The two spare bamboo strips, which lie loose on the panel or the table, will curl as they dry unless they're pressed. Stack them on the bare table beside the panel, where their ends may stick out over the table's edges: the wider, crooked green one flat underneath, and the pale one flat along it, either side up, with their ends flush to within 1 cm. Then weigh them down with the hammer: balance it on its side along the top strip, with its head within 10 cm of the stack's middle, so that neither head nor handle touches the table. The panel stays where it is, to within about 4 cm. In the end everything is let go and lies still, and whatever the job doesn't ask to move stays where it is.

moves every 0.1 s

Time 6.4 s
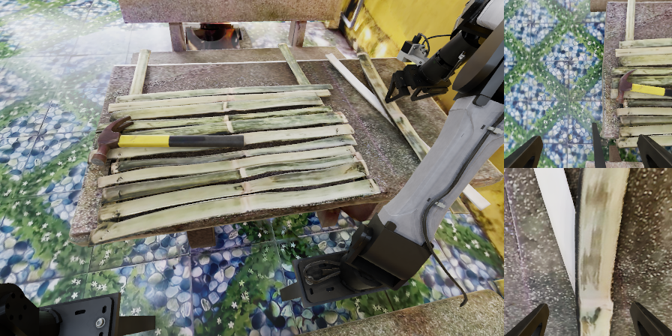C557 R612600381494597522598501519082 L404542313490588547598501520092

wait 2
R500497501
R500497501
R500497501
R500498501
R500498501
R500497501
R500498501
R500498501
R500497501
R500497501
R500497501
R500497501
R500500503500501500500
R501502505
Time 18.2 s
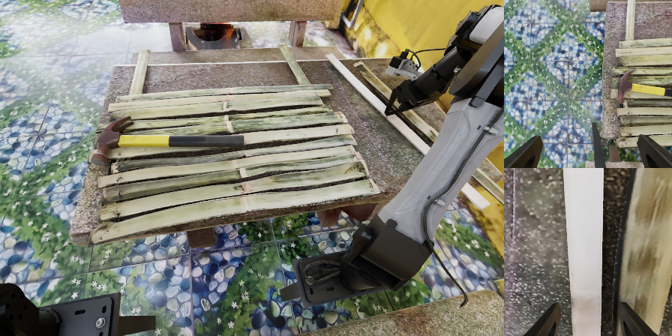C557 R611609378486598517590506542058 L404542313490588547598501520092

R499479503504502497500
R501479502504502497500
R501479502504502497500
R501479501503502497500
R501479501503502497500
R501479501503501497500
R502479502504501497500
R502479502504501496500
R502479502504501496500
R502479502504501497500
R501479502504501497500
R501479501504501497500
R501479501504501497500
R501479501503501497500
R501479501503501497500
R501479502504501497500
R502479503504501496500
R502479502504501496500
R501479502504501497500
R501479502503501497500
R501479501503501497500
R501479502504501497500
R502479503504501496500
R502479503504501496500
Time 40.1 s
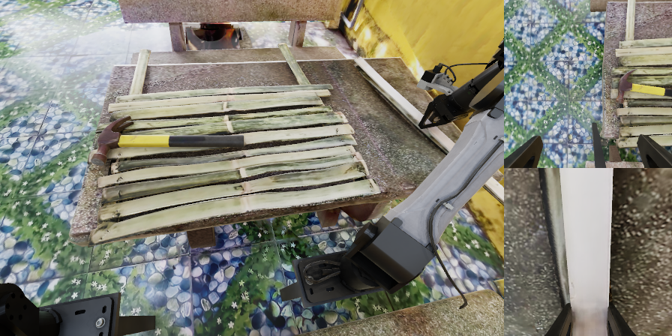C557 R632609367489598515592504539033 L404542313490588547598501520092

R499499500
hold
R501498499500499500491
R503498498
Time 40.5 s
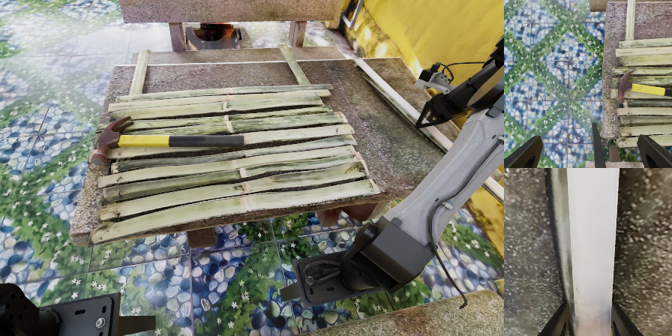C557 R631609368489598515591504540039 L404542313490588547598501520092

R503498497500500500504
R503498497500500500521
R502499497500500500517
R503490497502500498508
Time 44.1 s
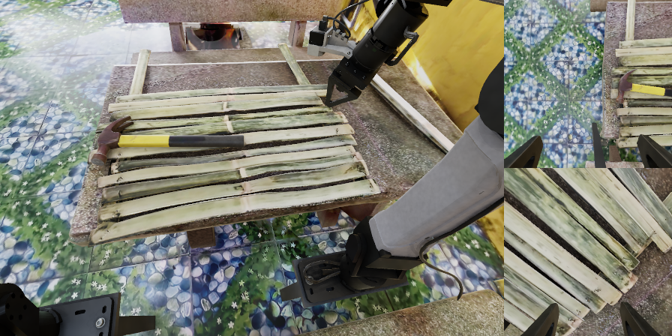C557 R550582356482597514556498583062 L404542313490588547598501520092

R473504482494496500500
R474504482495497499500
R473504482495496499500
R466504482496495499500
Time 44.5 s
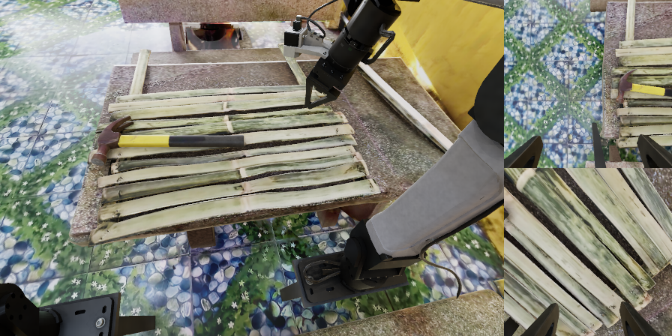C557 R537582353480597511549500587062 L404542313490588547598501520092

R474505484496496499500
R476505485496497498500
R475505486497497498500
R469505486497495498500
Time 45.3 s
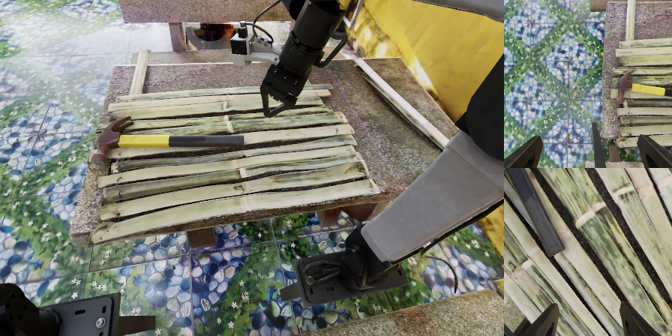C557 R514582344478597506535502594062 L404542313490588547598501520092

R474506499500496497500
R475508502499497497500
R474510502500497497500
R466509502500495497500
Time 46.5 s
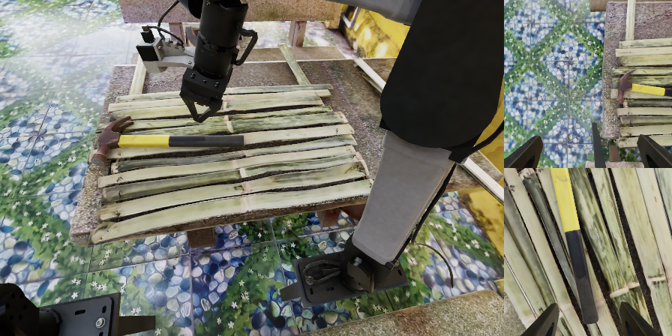C557 R478582338474597502513502599062 L404542313490588547598501520092

R475513499500496495500
R477514498499496494500
R476514499499496494500
R467514500500495494500
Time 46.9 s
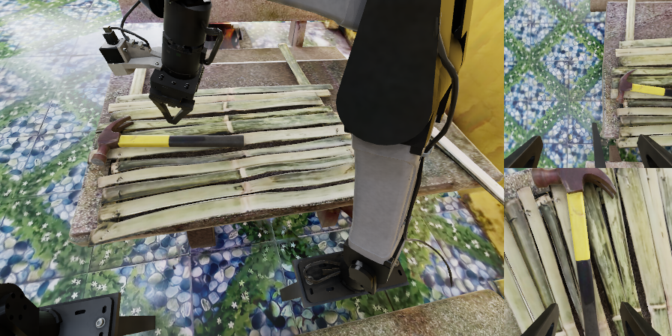C557 R466582336473596501505501600062 L404542313490588547598501520092

R477515498499496494500
R478519498499495493500
R481521499499496493500
R478522501499496493500
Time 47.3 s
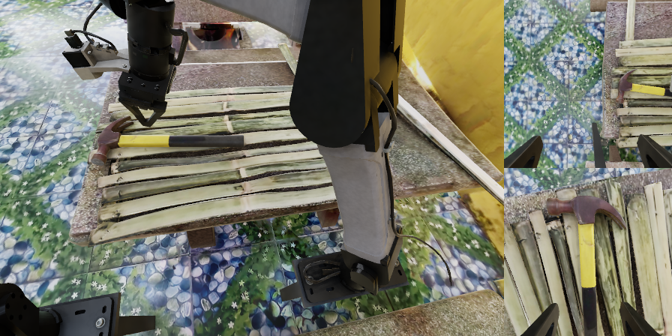C557 R455582334473596499498500600062 L404542313490588547598501520092

R482524499499496493500
R488525500499498493500
R495526502499500493500
R498525504500501493500
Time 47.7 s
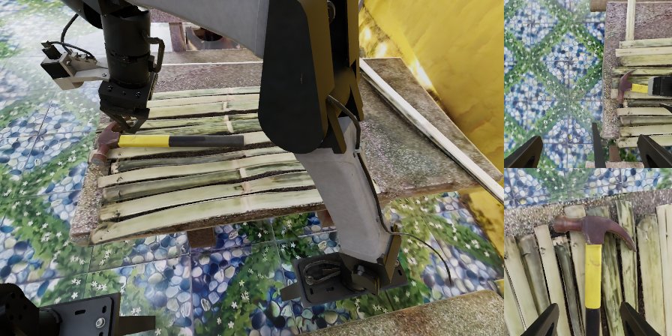C557 R448585332474596498494501600062 L404542313490588547598501520092

R499525506500501494500
R499524506500501494500
R498523507500501494500
R497522508501501495500
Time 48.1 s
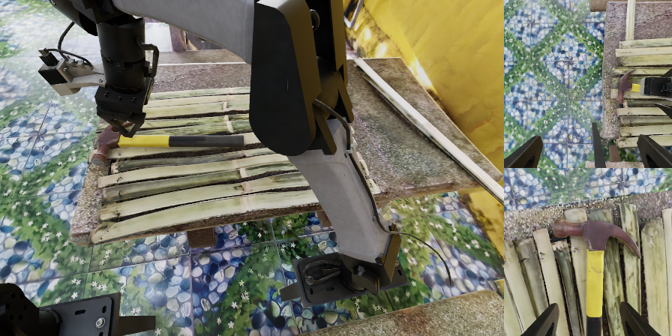C557 R446588331474597497494501600062 L404542313490588547598501520092

R498523506500502495500
R501522506500502494500
R502521507501502495500
R503519508501501495500
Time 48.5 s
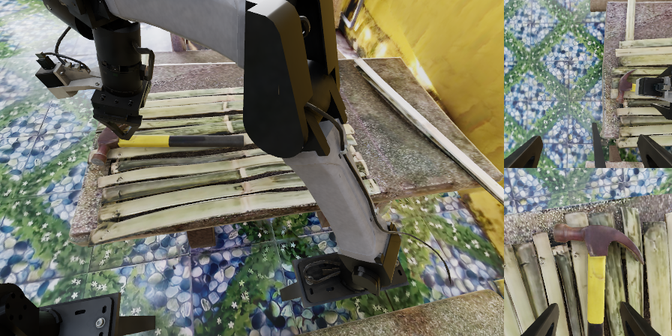C557 R445589331475597497494502600062 L404542313490588547598501520092

R504518508501501495500
R505519508501501494500
R505519508501501494500
R505518508501501495500
R504518508501501495500
R504518508501501495500
R505518508500501495500
R505518508500501495500
R504518508501501495500
R504518508501501495500
R504518508501501495500
R504518508501501495500
R505518508501501495500
R505518508501501495500
R505518508500501495500
R505518507500501494500
R505518507500501494500
R504518508501501495500
R506519507500501494500
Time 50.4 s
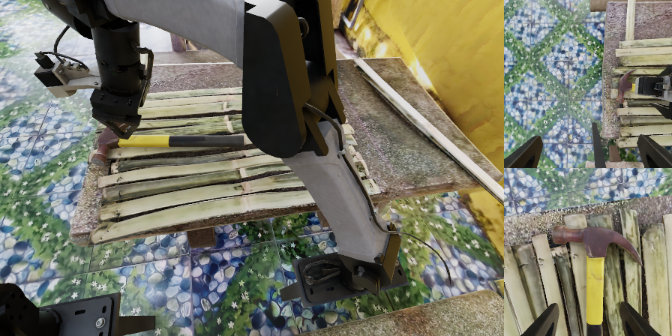C557 R445589331474597497494501600062 L404542313490588547598501520092

R506519507500501494500
R506519507500501494500
R506519507500501494500
R506519507500501494500
R505521507500501494500
R504522507500501495500
R503516507501501497500
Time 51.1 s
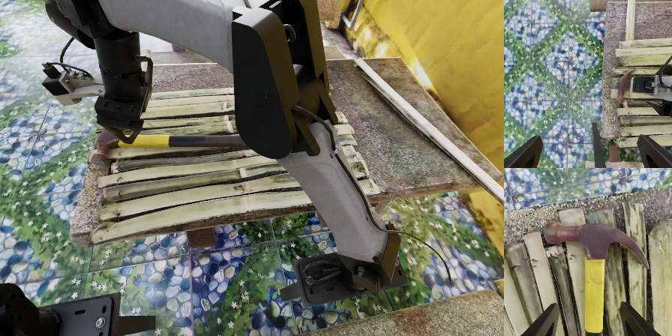C557 R445593332478597497495502600062 L404542313490588547598501520092

R501511507
R500513507
R500515507
R499517507
R498519508
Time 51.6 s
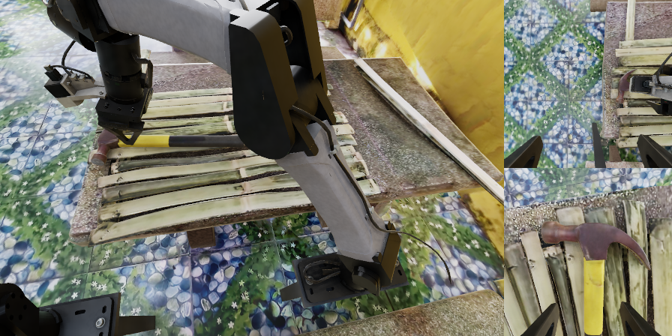C557 R445594332479598497495502600062 L404542313490588547598501520092

R498518508
R497518508
R497518508
R497518508
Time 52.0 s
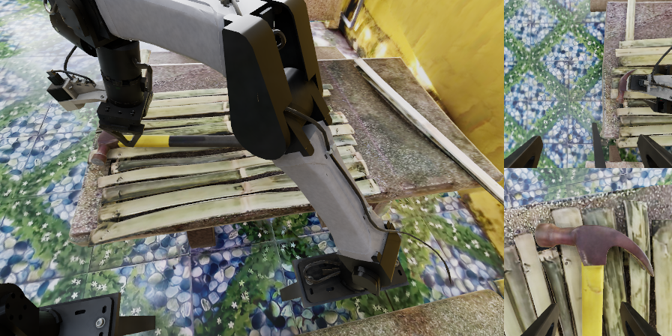C557 R444597332479598497495502600062 L404542313490588547598501520092

R498519507500501499500
R499519507500501498500
R500518507
R500517506
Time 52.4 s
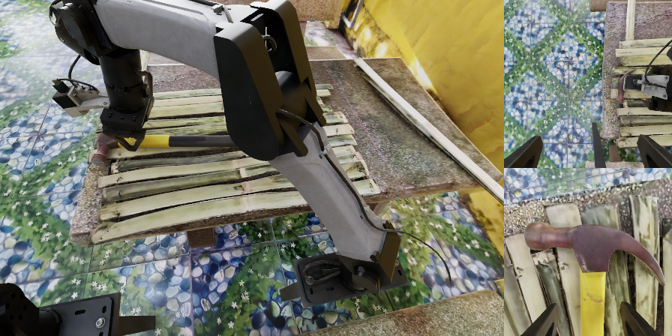C557 R444601332481598495495504600062 L404542313490588547598501520092

R500514506501500499500
R500514506
R501517506500501498500
R502519505
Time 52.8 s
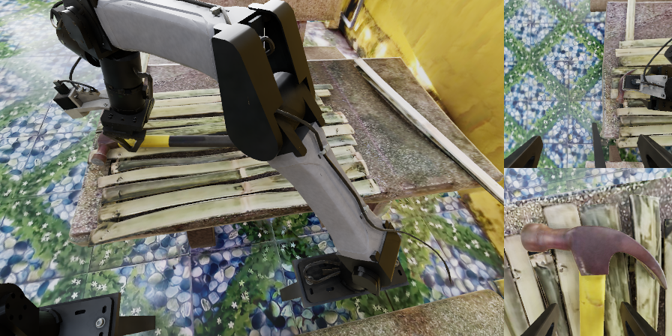C557 R444602332481598495495504600062 L404542313490588547598501520092

R502520505500501497500
R502519505
R502520505500500497500
R502519505
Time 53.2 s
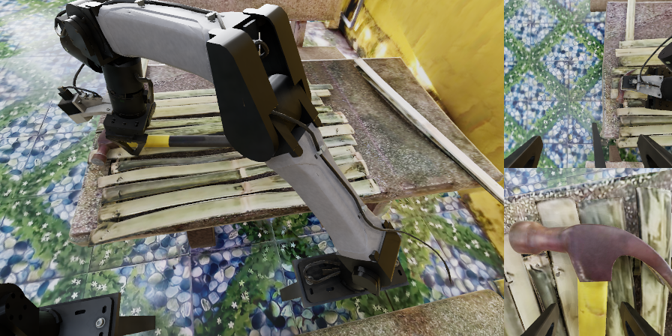C557 R444605332483598494495505600062 L404542313490588547598501520092

R502519504499500497500
R502518505
R502516505
R502517505500500498500
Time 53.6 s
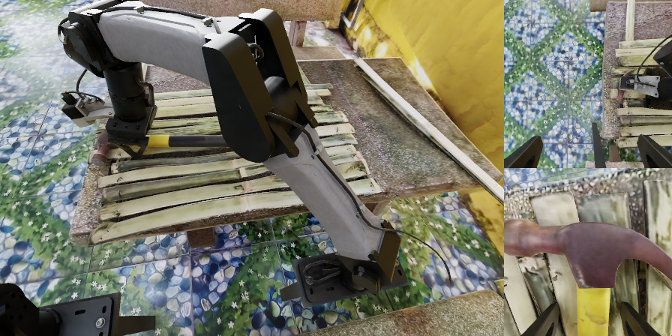C557 R444607332484599493495506600062 L404542313490588547598501520092

R503520504499500497500
R503522504499500497500
R504524503499500496500
R500500500500500500500
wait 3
R499499502500500500488
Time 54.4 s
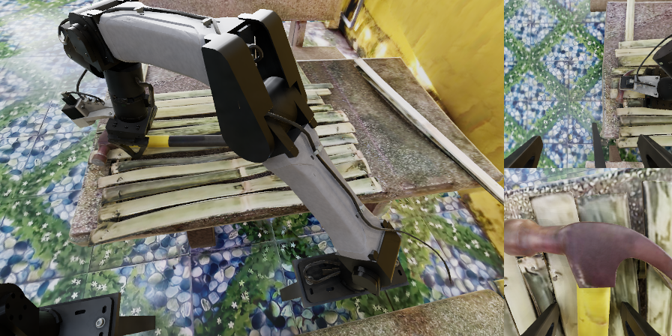C557 R444607332484599493495506600059 L404542313490588547598501520092

R499497502500500500488
R499498502500500500460
R502503500499500499460
R505506499499500498467
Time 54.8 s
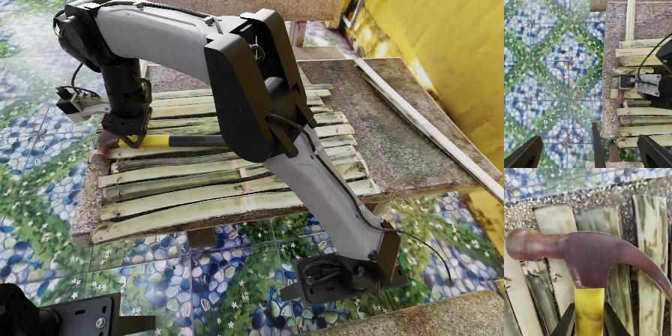C557 R443605333482598495495505600026 L404542313490588547598501520092

R505506499499500498475
R505506499499500498476
R505507499499500498475
R505507499
R505506499
R505507499
R505506499
R505506499
R505507499
R505507499
R505506499
R505507499
R505507499
R505506499
R505506499
R505506499
R505506499
R505506499
R505506499
R505506499
R505506499
R504497499500500499490
R504488499501500501490
R504471500502500503490
R504455499503500506490
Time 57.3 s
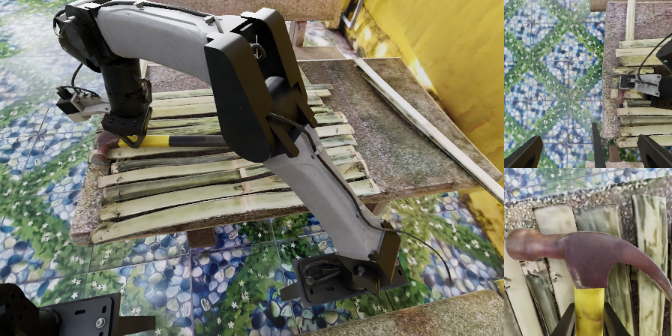C557 R443605333482598495495504600026 L404542313490588547598501520092

R508439500505500508490
R512424501506500511490
R510426502507500511490
R501429503507500513490
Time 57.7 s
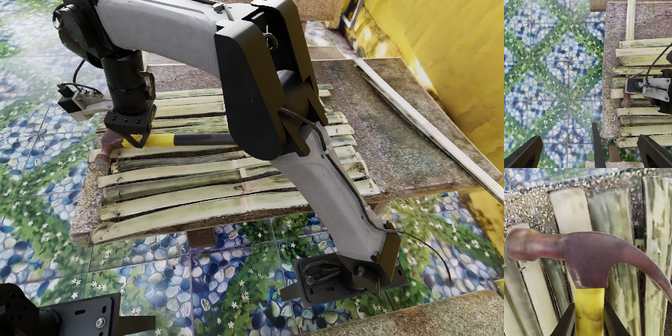C557 R447600331484599494495505600026 L404542313490588547598501520092

R511436509507503513490
R525444512506506511490
R537447514506509510490
R524445517507508513490
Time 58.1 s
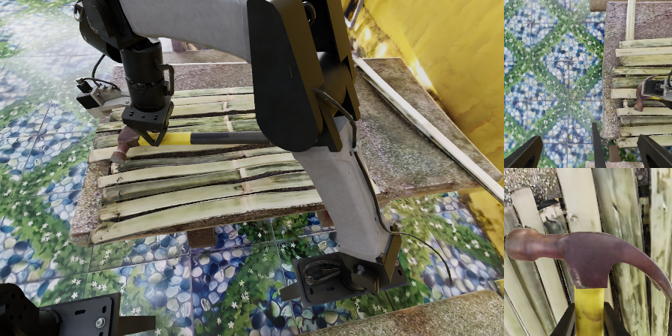C557 R458597330488599492500508600026 L404542313490588547598501520092

R519445520509508515490
R517449520510508515490
R526454517509509514490
R519456515508508513490
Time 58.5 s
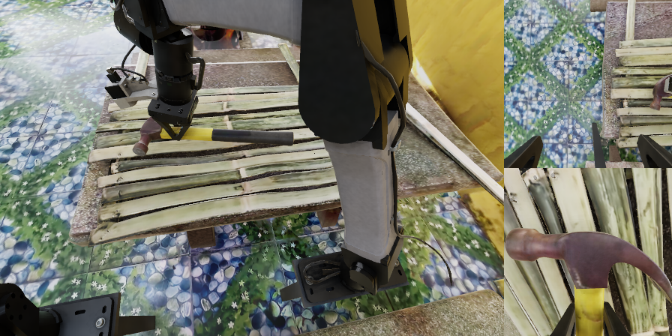C557 R470595332487599493508508599026 L404542313490588547598501520092

R520456518509508513490
R521457520510509513490
R529459518509509512490
R522459516509508511490
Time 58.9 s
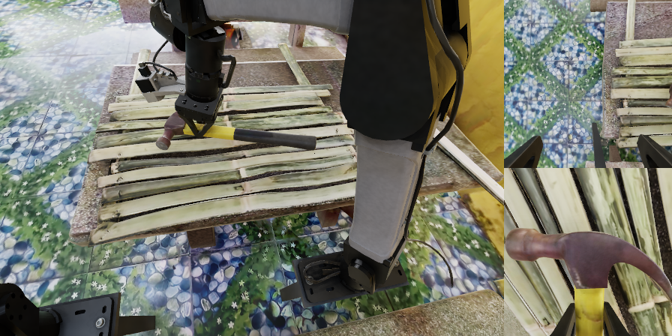C557 R481593335487599494518508598026 L404542313490588547598501520092

R522459517509507511490
R523461517509507511490
R531464516509508510490
R524465514509506510490
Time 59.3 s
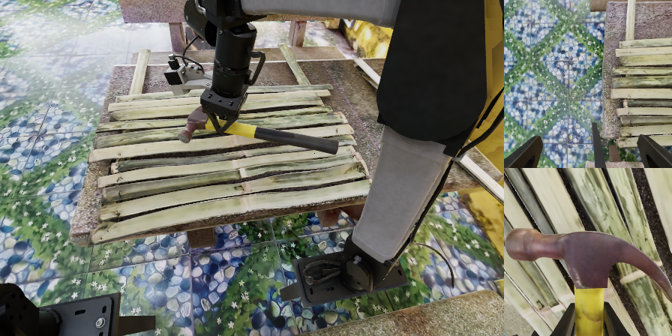C557 R492592337487599495527508596026 L404542313490588547598501520092

R524465516509505510490
R525466516510505510490
R531467516509505509490
R524468514509504509490
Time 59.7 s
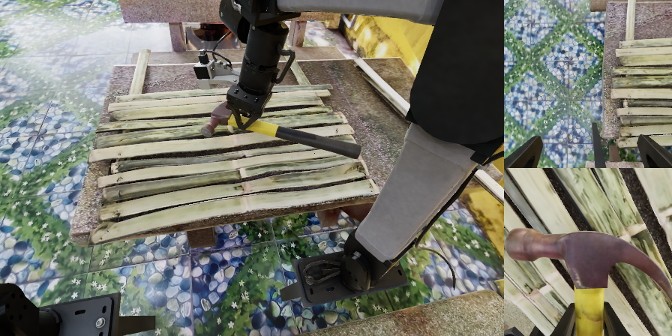C557 R504591340486599497536508593026 L404542313490588547598501520092

R524468514509504508490
R527470511509504508490
R533471511509504507490
R525471511509503507490
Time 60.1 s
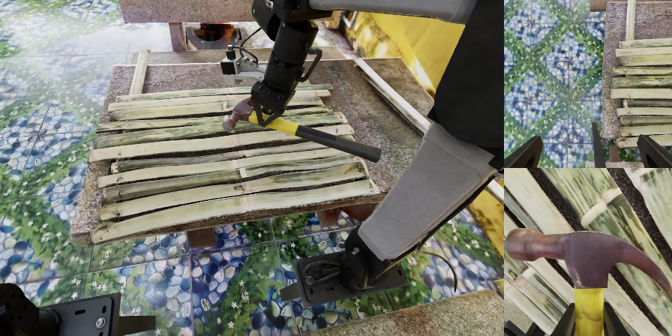C557 R515590343486599498544508590026 L404542313490588547598501520092

R526471513510503507490
R528473511509503507490
R535475510508504506490
R527474510509503506490
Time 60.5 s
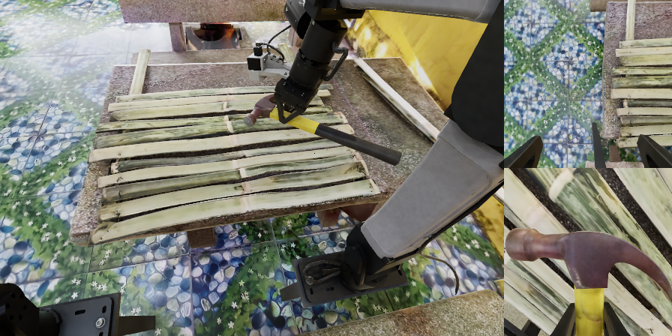C557 R527590346486599499551508586026 L404542313490588547598501520092

R527474509509503506490
R528475508509502506490
R533475509510503506490
R526475509510503506490
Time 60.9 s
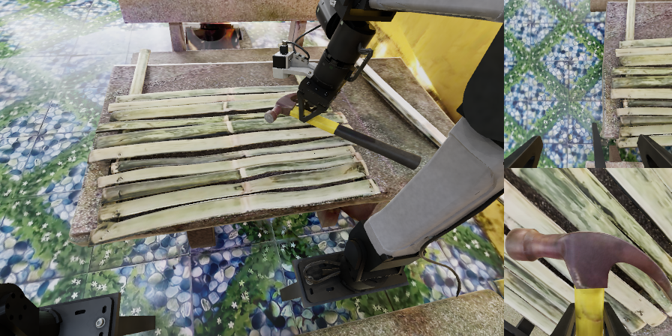C557 R538591348486599501558507581026 L404542313490588547598501520092

R527476509510503506490
R527476510510502506490
R532477511510503506490
R526477510510502505490
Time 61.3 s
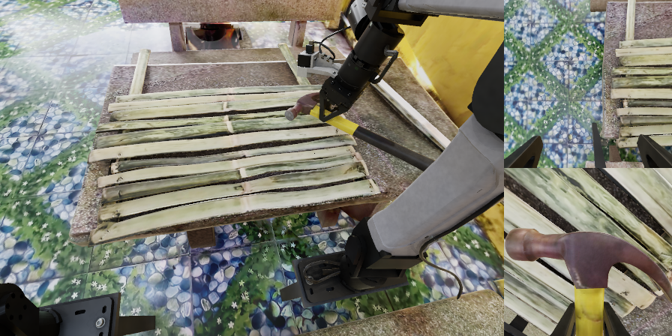C557 R550591349486599503564507577026 L404542313490588547598501520092

R526478511510502505490
R527479512510502504490
R533480514510503504490
R526481515510502504490
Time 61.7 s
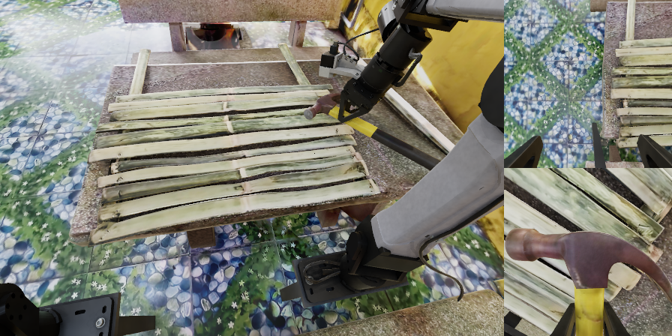C557 R562591349486599505569507572026 L404542313490588547598501520092

R528482517510502504490
R529482521510502504490
R535482524511503504490
R529480523511503503490
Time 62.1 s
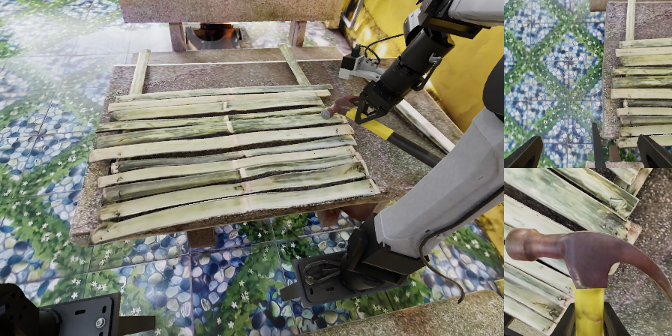C557 R573592350485599505574508567026 L404542313490588547598501520092

R531479521511503503490
R532480522511503502490
R537480524511504502490
R530480521511503502490
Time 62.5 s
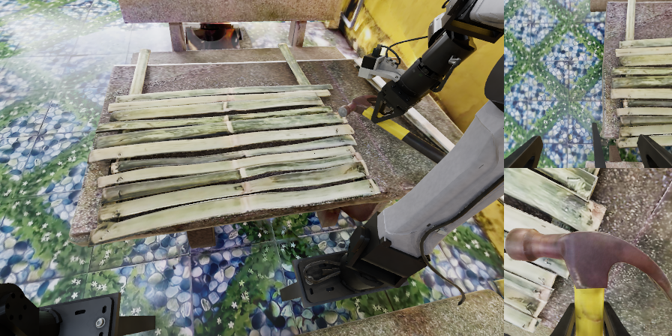C557 R584593353486599508579507561026 L404542313490588547598501520092

R532481520511503502490
R533481520511503502490
R539482523511504502490
R531481520510503502490
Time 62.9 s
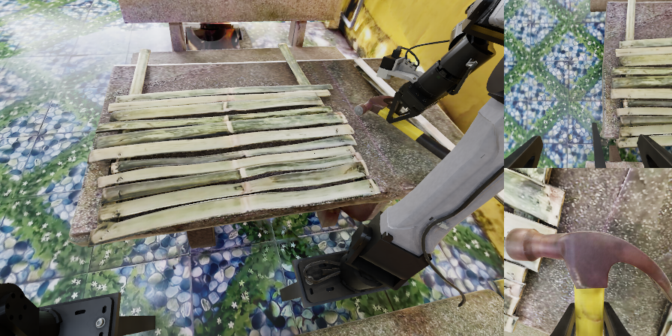C557 R596595356486599510583506556026 L404542313490588547598501520092

R532481518510503501490
R533481518510503501490
R537482519510504502490
R541485519509504502490
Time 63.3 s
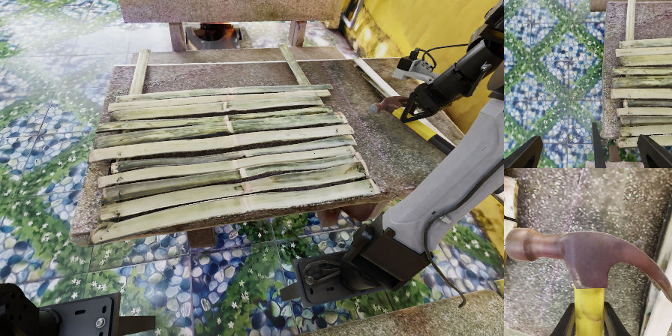C557 R607597359487598512586505550026 L404542313490588547598501520092

R543486516509505501490
R532484514509503501490
R530484514509502501490
R529483515509501501490
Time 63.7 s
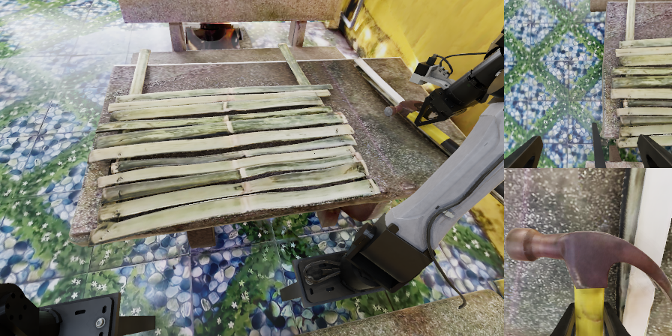C557 R619600360488598513590505544026 L404542313490588547598501520092

R530483517509501501490
R521481514509501501490
R516480511508501501490
R512479511508500502490
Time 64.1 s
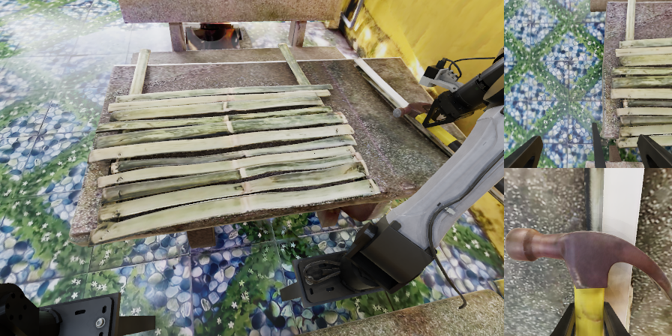C557 R627603362489598514591505541026 L404542313490588547598501520092

R514478512509500501490
R514479512509500501490
R512478510509500501490
R511477510509500501490
